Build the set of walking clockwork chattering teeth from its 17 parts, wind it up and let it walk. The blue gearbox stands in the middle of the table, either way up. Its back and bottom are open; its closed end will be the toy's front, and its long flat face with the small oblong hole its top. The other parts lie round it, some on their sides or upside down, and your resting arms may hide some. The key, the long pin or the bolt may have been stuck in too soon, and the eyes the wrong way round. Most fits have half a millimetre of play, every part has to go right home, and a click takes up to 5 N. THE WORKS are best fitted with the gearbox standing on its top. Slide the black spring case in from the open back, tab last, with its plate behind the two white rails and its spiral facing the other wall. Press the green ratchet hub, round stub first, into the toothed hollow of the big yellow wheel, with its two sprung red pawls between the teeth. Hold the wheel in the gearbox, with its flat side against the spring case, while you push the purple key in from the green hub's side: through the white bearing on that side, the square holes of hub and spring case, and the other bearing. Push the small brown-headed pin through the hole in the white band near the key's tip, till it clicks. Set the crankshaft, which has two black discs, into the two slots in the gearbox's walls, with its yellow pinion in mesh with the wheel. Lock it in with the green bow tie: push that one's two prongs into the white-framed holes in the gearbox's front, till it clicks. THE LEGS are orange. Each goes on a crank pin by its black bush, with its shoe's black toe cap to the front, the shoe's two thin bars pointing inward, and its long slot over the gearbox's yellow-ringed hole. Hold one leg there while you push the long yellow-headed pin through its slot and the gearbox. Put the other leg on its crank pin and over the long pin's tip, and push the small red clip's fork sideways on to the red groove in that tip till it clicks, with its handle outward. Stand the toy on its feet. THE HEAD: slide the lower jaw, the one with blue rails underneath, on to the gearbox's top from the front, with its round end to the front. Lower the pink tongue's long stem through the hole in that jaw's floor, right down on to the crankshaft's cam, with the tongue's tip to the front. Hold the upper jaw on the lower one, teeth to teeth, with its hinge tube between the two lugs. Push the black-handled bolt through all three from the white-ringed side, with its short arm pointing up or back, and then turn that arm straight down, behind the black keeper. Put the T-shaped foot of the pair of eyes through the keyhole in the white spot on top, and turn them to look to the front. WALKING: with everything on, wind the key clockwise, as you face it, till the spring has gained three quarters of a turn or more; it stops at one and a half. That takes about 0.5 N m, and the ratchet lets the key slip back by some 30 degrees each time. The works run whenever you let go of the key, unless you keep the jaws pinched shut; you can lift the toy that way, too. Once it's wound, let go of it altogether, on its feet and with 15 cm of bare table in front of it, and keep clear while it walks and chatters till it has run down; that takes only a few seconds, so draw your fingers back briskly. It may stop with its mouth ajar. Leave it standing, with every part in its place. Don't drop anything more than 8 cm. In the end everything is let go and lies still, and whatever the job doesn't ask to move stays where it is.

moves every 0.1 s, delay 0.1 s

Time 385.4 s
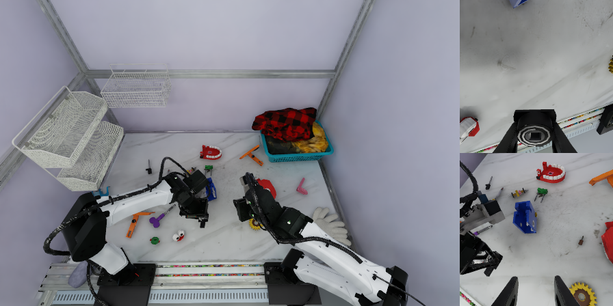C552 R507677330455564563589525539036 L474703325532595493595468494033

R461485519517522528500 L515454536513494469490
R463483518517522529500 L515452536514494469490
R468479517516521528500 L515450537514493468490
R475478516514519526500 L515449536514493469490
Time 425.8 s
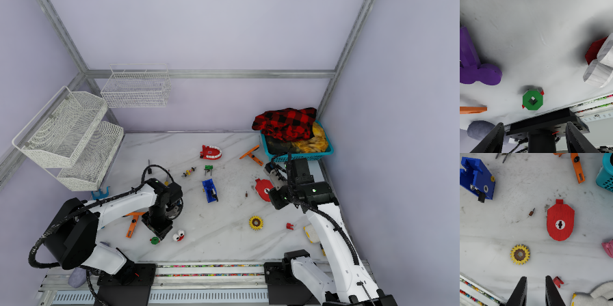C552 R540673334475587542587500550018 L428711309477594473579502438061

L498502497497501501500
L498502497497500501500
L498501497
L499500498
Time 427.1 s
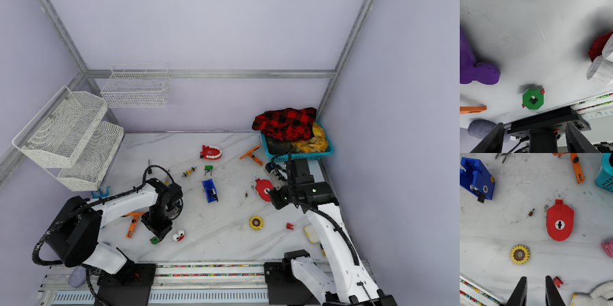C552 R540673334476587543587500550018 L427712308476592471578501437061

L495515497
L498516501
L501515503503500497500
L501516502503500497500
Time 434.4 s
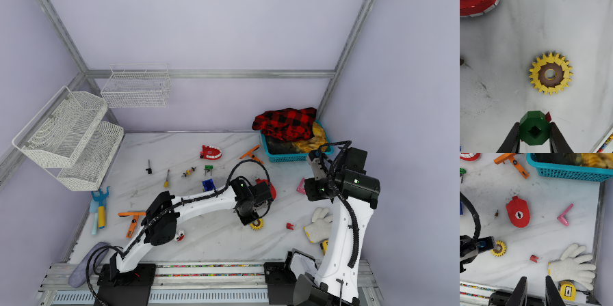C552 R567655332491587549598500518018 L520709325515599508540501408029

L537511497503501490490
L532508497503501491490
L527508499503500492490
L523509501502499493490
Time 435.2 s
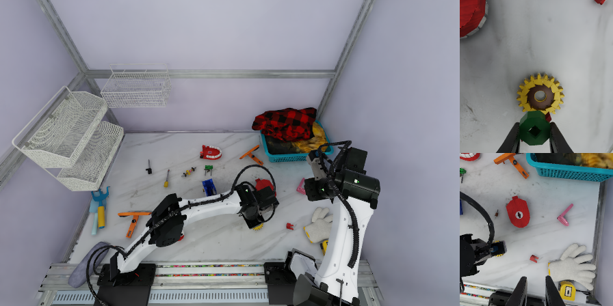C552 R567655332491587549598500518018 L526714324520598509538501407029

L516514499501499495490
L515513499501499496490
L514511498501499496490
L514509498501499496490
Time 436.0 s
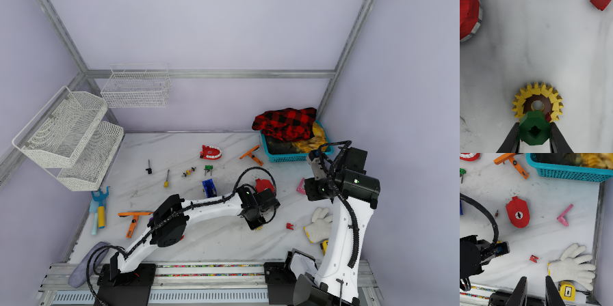C552 R567655332491587549598500518018 L529717324522597510538501408029

L504502501
L502499502
L500498502
hold
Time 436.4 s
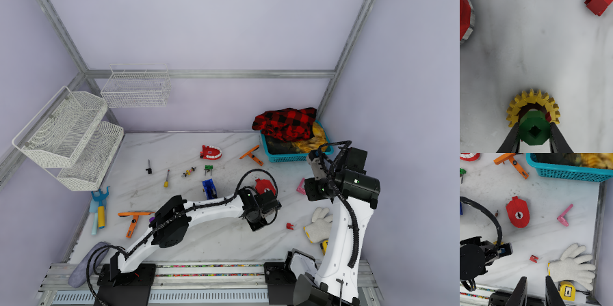C552 R567655332491587549598500518018 L531718324524596511538501408029

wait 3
L498499501499503500490
L498500502499506500490
L498500501499506500490
L499500501499505500490
L498502502500503500490
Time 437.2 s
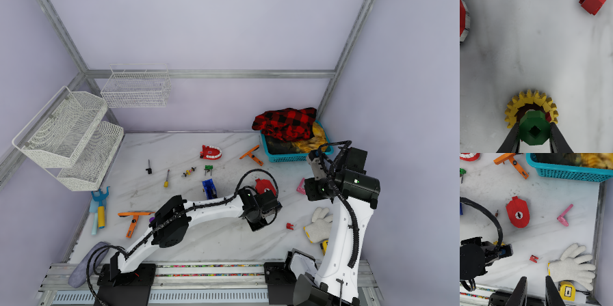C552 R567655332491587549598500518018 L531718323525596509535500406029

L499505502
L499507501
L501507502
L501508503
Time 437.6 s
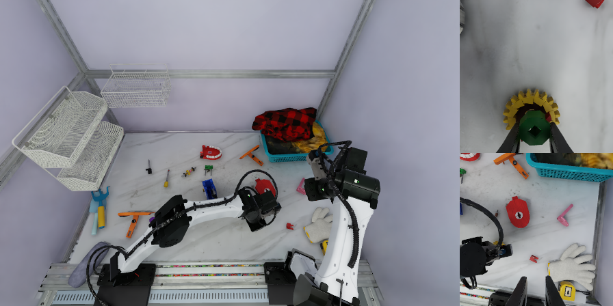C552 R567655332491587549598500518018 L530720323524597509535500406029

L502509503
L501508502
L501506502
L500505502
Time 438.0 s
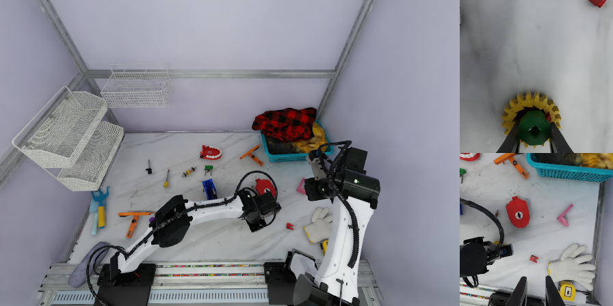C552 R567655332491587549598500518018 L531721323525596509535500406029

L500505502
L499506502
L499505502
L499505502
L498505501
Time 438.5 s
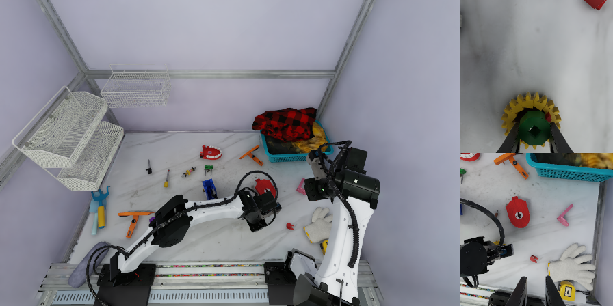C552 R567655332491587549598500518018 L531721323526596509534500406029

L498505501
L498505501
L498505500
L497505500499500502490
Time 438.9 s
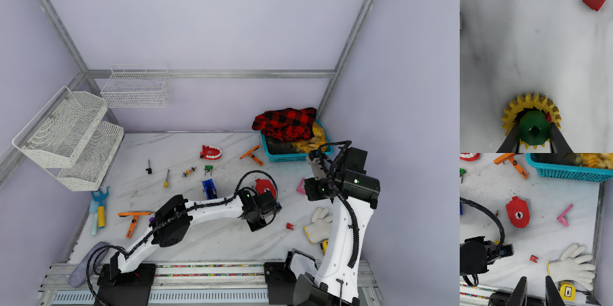C552 R567655332491587549598500518018 L531721324526596508533499406029

L496506499499500503490
L495506498499500503490
L494507498499500504490
L495507499498500504490
L495507499497500505490
L495507498498504504490
L495507497499508502490
L494507497500503502490
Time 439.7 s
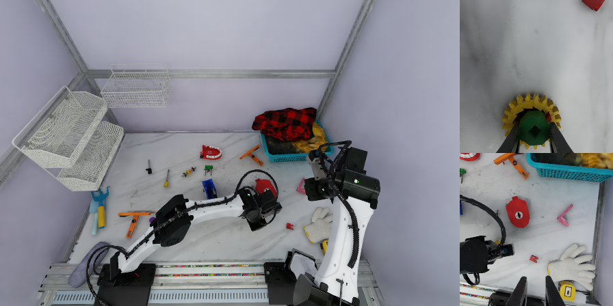C552 R567655332491587549598500518018 L532721324526596507531498405029

L493507497501496502490
L493507497500491504490
L492507498500487506490
L493507500499493506490
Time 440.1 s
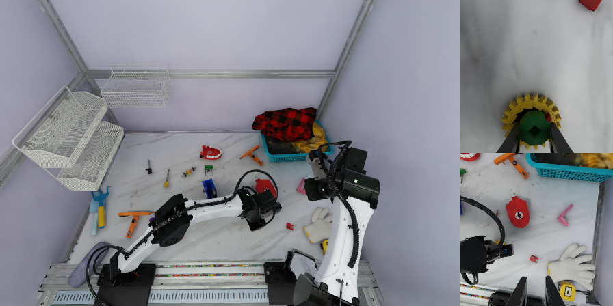C552 R567655332491587549598500518018 L532721324527596507532497405029

L493507502499500506490
L494507500500506504490
L495507497501510502490
L494507497501504503490
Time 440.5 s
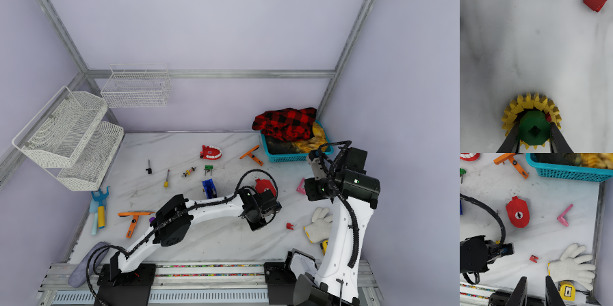C552 R567655332491587549598500518018 L532721324526596506532498405029

L493507498500497504490
L493507497500495504490
L493507497500496504490
L493507497500497504490
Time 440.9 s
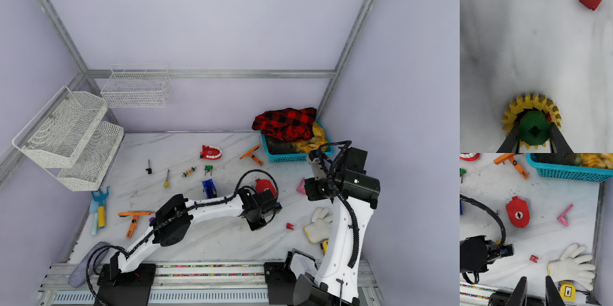C552 R567655332491587549598500518018 L532721324527596506530498405029

L493507498500497504490
L493507498500497504490
L493507498500497504490
L493507498500497504490
L493507497500498504490
L495503498501498503490
L497500499501498502490
L497500499501498502490
L497501499501498502490
L497500499501498502490
L497500499501498502490
L497501499501498502490
L497500499501498502490
L497501499501498502490
L497500500501498502490
L496501501501498502490
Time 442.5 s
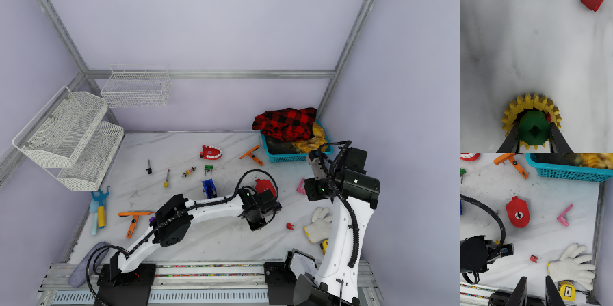C552 R567655332491587549598500518018 L532721324527596506532497405029

L494505500501498503490
L493509500501499504490
L491512499500499505490
L491512500500499505490
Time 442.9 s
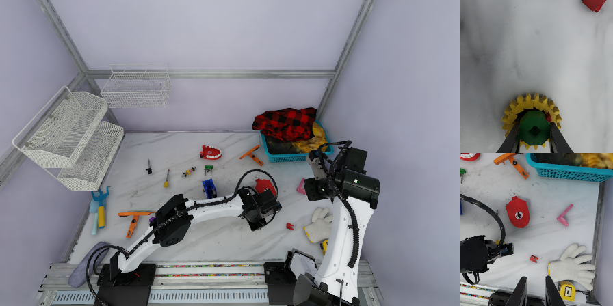C552 R567655332491587549598500518018 L532721324527596507533497406029

L490515499500499505490
L489517498500499506490
L488520497499499507490
L487523497499499508490
L486523498499499508490
L486523498499500508490
L486523497499500508490
L487523497499500508490
L487523497499500508490
L487523497499500508490
L487523497499500508490
L487523497499500508490
L486523497499500508490
L487523497499500508490
L486523497499500508490
L492513499500500505490
L497502501501500502490
L497502501
L497503501
L497503501
L496503501
L497503501
L497503500
L497503500
L497503501
L496503501501506502490
L496503501502511503490
L497504500502517503490
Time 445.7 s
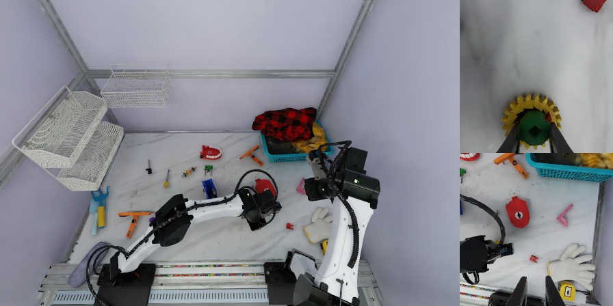C552 R567655332491587549598500518018 L532721324527596507532498405028

L497504499501521503490
L497504500500522504490
L497505500499523504490
L496505500499517503490
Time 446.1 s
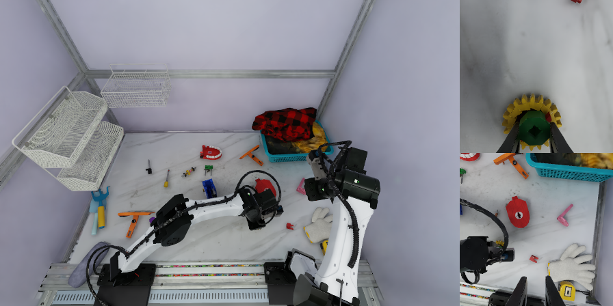C552 R567655332491587549598500518018 L532721324526596505515500401028

L495505501499512502490
L494505501498507502490
L494505502498504502490
L493505502498503502490
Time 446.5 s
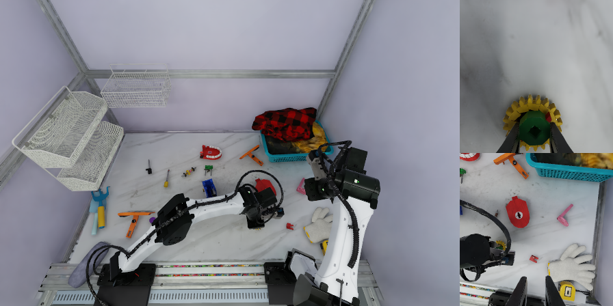C552 R567655332491587549598500518018 L532721324526596502505501400028

L493505503498502502490
L493506502498502503490
L493508502498501503490
L493508501499501503490
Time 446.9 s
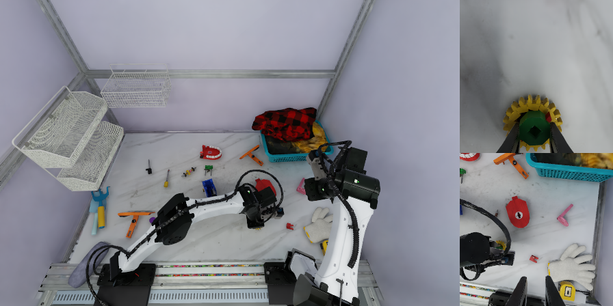C552 R567655332491587549598500518018 L532721324527596501504500400028

L493508501499501503490
L493508501499501503490
L493508501499501503490
L493508501499501503490
L493508501499501503490
L493508501499501503490
L493508501499501503490
L496507501499501502490
L498505500
L498505501
L498505501
L498505501
L498505501
L498505501
L498505501
L498505501
L498505501
L495510500
L493515499498501504490
L490519498498501505490
L488523497497501507490
L488524497497501507490
L486527497497501508490
L485529496497501509490
L484532496496501509490
L483533496496501510490
L484532496497501509490
L484533497497501509490
L484533496498505510490
L483532496498509511490
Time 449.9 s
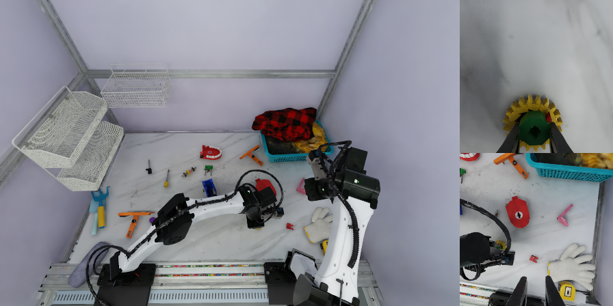C552 R567655332491587549598500518018 L532721324527596501504500400028

L483532495496505511490
L482532494495499510490
L482533495494493509490
L483533495494489508490
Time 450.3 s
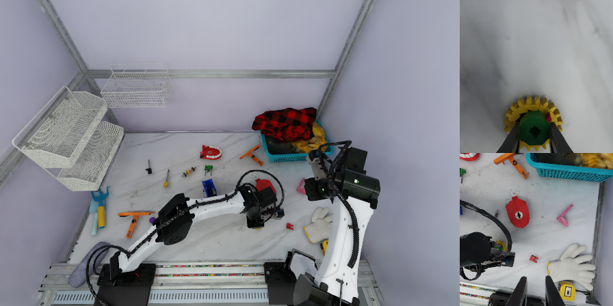C552 R567655332491587549598500518018 L532721324526597501501501400028

L483533496496495508490
L484533497498501509490
L484532496498507510490
L483532496498511512490
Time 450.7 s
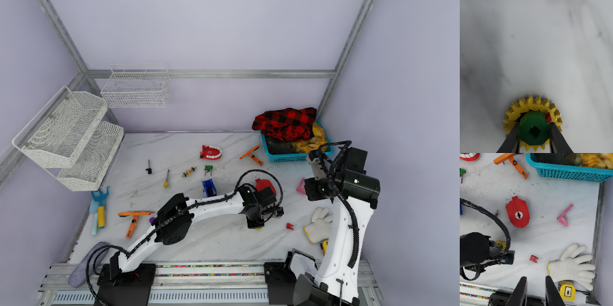C552 R567655332491587549598500518018 L532721324527596501505500400028

L483532496497506511490
L483532495496499510490
L483532495496497509490
L483533496496498509490
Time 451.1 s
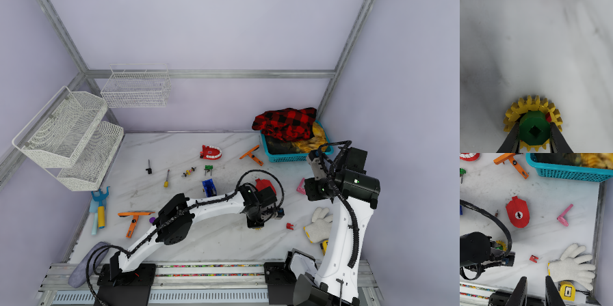C552 R567655332491587549598500518018 L532721324526597501501500400028

L483532496496499509490
L483533496496499509490
L483533495496499509490
L483532495496499509490
L483532495496499509490
L483533496496499510490
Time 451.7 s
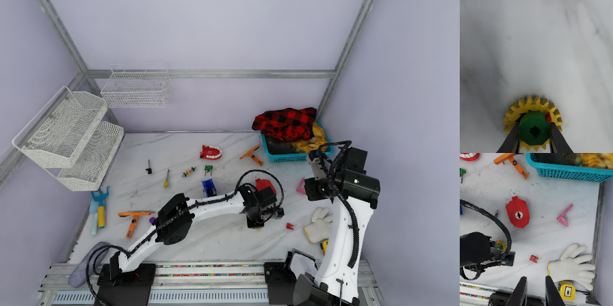C552 R567655332491587549598500518018 L532721324526596501502500400028

L487525497497499507490
L490517498498499505490
L494510499498499503490
L497503501499499501490
L498503501
L497503501
L497503500
L497503500
L497503500
L497503500
L497503501
L497503500
L497503501499505501490
L497504501499511501490
L496504501499517501490
L496504501499520501490
L495504501499522502490
L495505501499522502490
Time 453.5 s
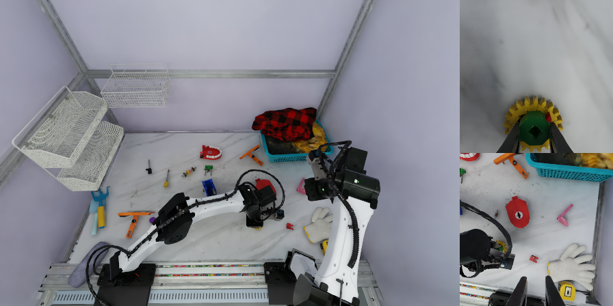C552 R567655332491587549598500518018 L532721324527596497489500401028

L493504502499517502490
L492505503499511502490
L491505503499506502490
L490505504499504503490
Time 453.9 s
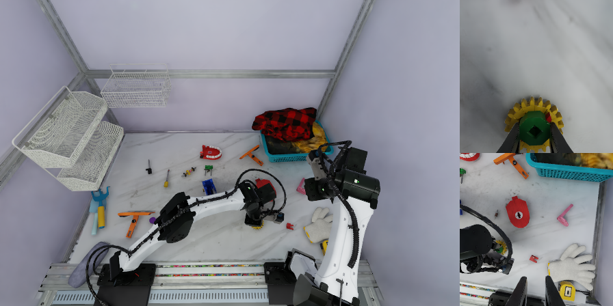C552 R567655332491587549598500518018 L532721324527596494475501403028

L489505504499502503490
L488505504499502503490
L489506503499501503490
L489508503499501504490
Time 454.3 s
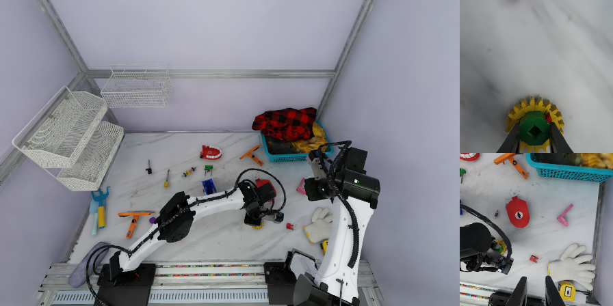C552 R567655332491587549598500518018 L532721324528596493473500404028

L489508503500501504490
L489508503500501504490
L489508503500501504490
L489508503500501504490
L489508503500501504490
L489508503500501504490
L489508503500501504490
L489508503500501504490
L491507503500501504490
L493506502500501503490
L495505502
L496505501
L496504501
L496504502
L500500500500500500490
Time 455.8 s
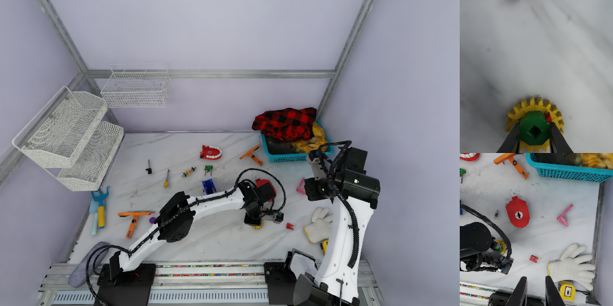C552 R567655332491587549598500518018 L532721324528596493473500404028

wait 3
L497505500500500502490
L494511499499500504490
L491516499499500505490
L488521498499501507490
L486526498498501509490
L483531497498501510490
L480536496498501512490
L478539496497501513490
L477541496497501514490
L478540496496501514490
L479540497495501515490
L480540497496505513490
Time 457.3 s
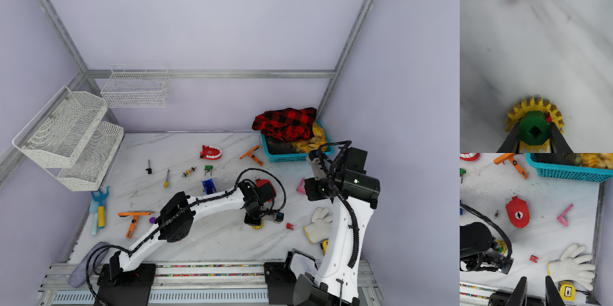C552 R567655332491587549598500518018 L532721324527596492473500404028

L479541495497509510490
L478541495499504510490
L477541494500498510490
L477541496499492513490
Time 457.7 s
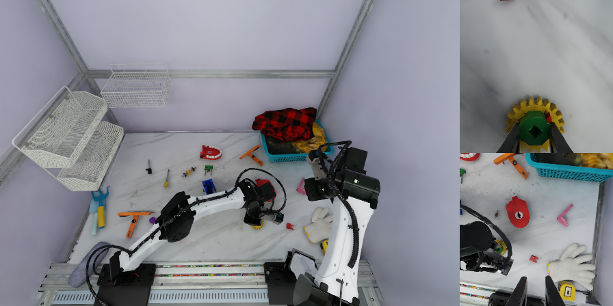C552 R567655332491587549598500518018 L532721324527596492469501405028

L477540497498489516490
L478540498496494516490
L479540499495501515490
L478541497496507513490
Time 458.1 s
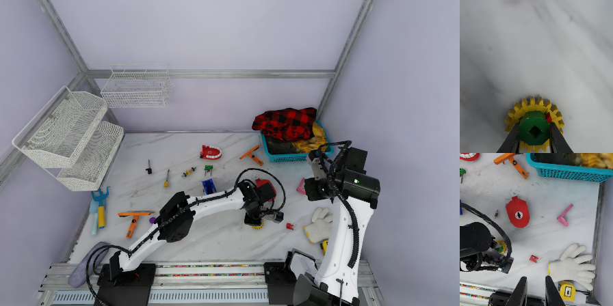C552 R567655332491587549598500518018 L532721324527596492475499403028

L479541495498511510490
L479541495498506511490
L478541496498499512490
L478541496497497513490
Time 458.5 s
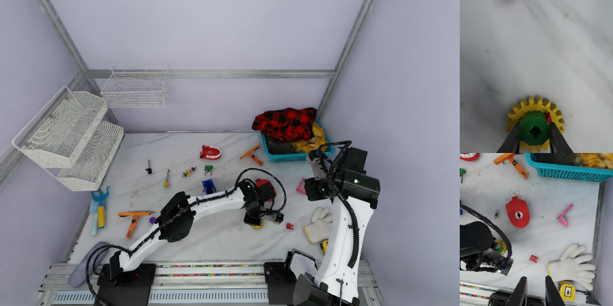C552 R567655332491587549598500518018 L532721324527596492470500405028

L478541495497497513490
L478541495497498513490
L478541495497498513490
L478541496497498513490
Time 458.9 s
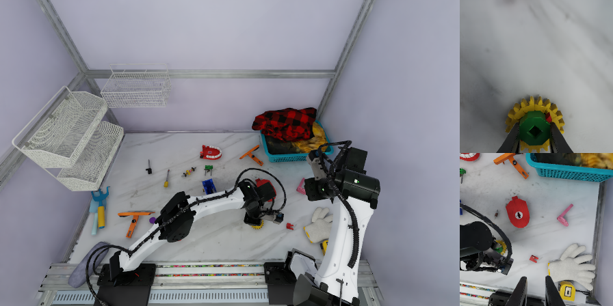C552 R567655332491587549598500518018 L532721324527596492471500404028

L478541496498499513490
L478541496498499513490
L478541496498499513490
L482531497498499510490
L487521498499499507490
L492512499500499504490
L496503501501499502490
L496504501
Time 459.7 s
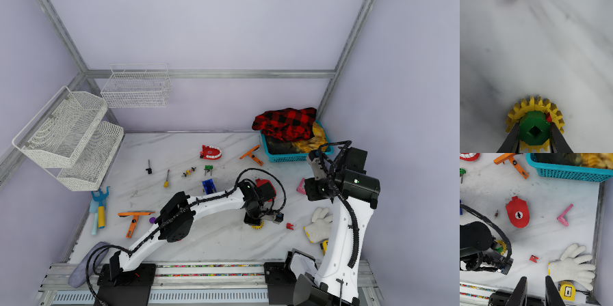C552 R567655332491587549598500518018 L532721324527596492471500404028

L496504501
L496504500
L496504501
L496504501
L496504501
L496504501
L496504501
L497500500500500502490
L498495500500500501490
L498491500
L499487500500500500490
L499487500
L501488500
L501488500
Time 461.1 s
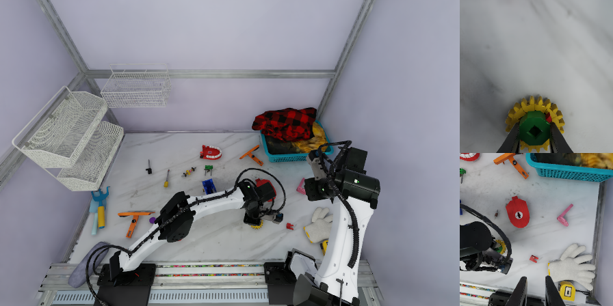C552 R567655332491587549598500518018 L531721325526596493472501404028

L502488500
L502488500
L502488500
L504488500
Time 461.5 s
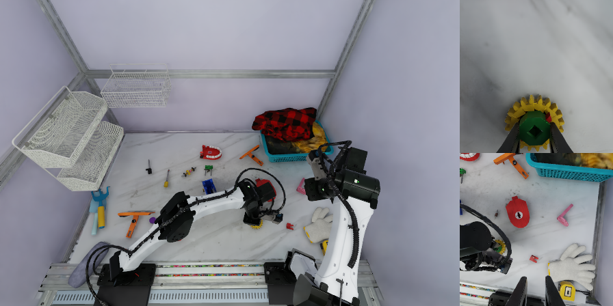C552 R567655332491587549598500518018 L531721325525597493472500404028

L505489500500501497490
L505491500500501497490
L503494500
L503495499
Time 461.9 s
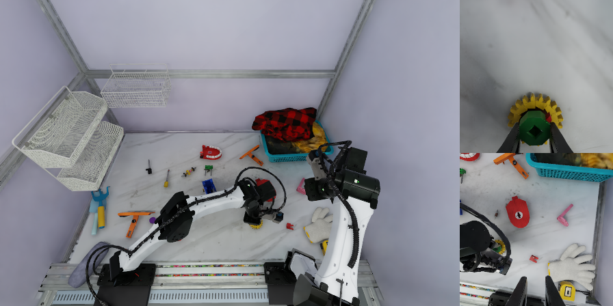C552 R567655332491587549598500518018 L531719325525597493472500404028

L503495499
L503496499
L502497499
L501498500
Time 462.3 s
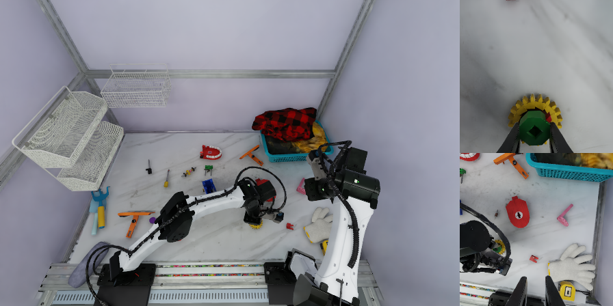C552 R567655332491587549598500518018 L531718325526596493472500404028

L501498500
hold
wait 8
L499499501501506500490
L498499501501512500490
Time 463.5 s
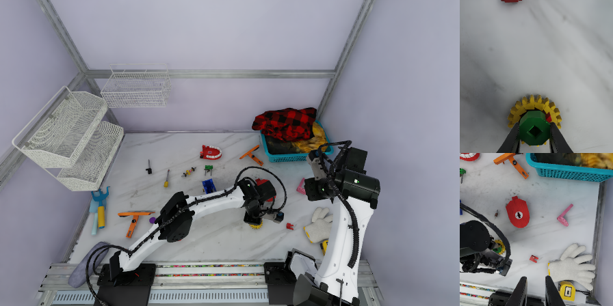C552 R567655332491587549598500518018 L531718324526596492471500404028

L496499502501517501490
L494502501501519502490
L491510499500521504490
L487518495499522507490
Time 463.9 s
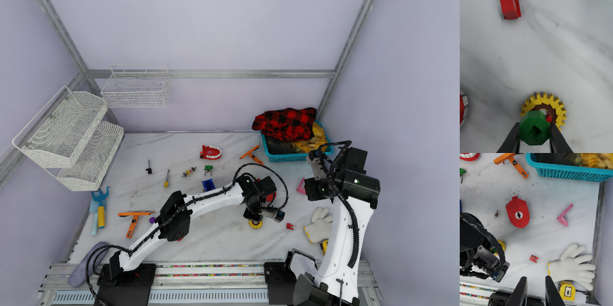C552 R567655332491587549598500518018 L533713326529595492457505410028

L488520494498517508490
L489519494497510507490
L491518494497505506490
L492519495497503505490
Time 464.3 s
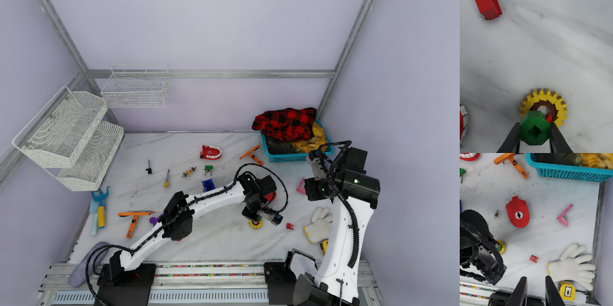C552 R567655332491587549598500518018 L531715326525596489444505417028

L493522495497502505490
L493525495497501505490
L493527495497500505490
L493529496497500505490
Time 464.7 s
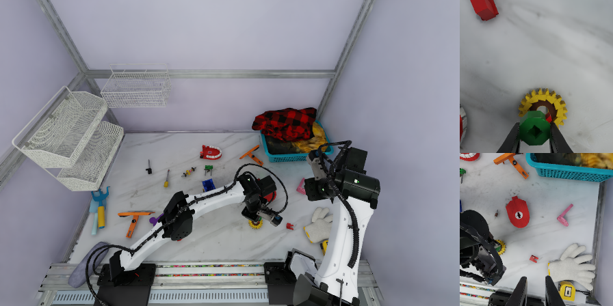C552 R567655332491587549598500518018 L531716326525596489443505418028

L494525496497500504490
L495521497497500504490
L495519496497500504490
L494518496497500504490
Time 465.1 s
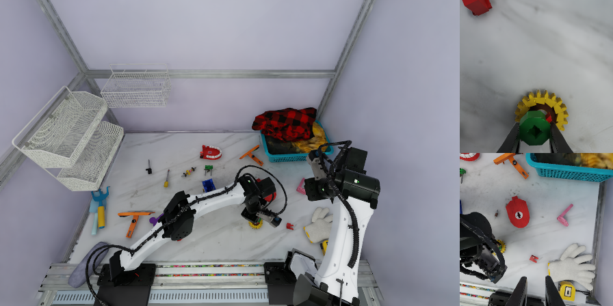C552 R567655332491587549598500518018 L531718326525596488443505418028

L494518496497500504490
L494518496497500504490
L494517496497500504490
L495514497498500504490
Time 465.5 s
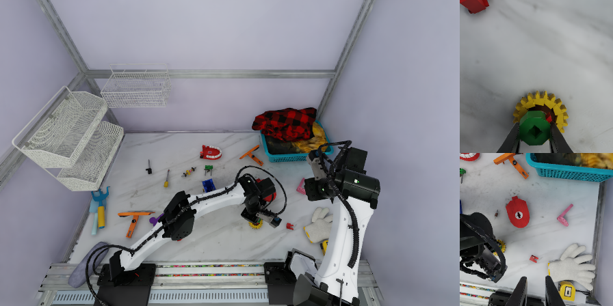C552 R567655332491587549598500518018 L531719326524596487443503418028

L497508498
L497506499
L497506499
L498506499
L498505499
L500500500500500500490
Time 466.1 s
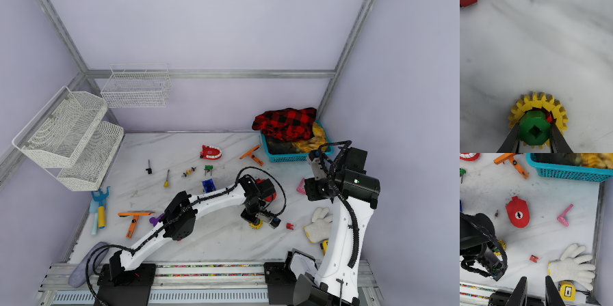C552 R567655332491587549598500518018 L530721326523596486443502418028

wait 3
L498502499500500501490
L497504499
L496506498499500503490
L494507498499500504490
L495507498499500504490
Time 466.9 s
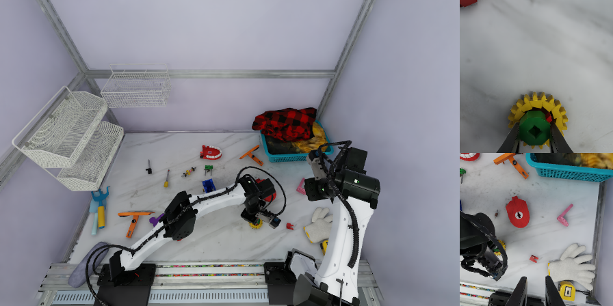C552 R567655332491587549598500518018 L530721326523596486443502418028

L496507499498500504490
L496507499499504503490
L496507497500508501490
L494507497501503502490
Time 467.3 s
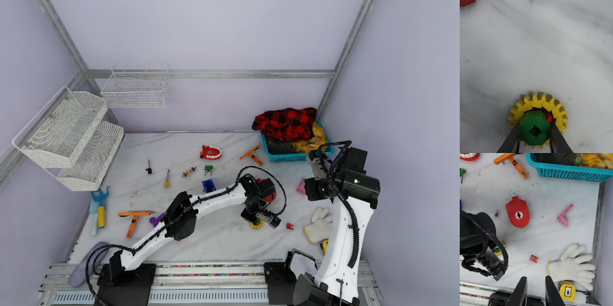C552 R567655332491587549598500518018 L530721326522596485441501419028

L494507496501497502490
L494507498501491504490
L493507501500487505490
L494507502499493506490
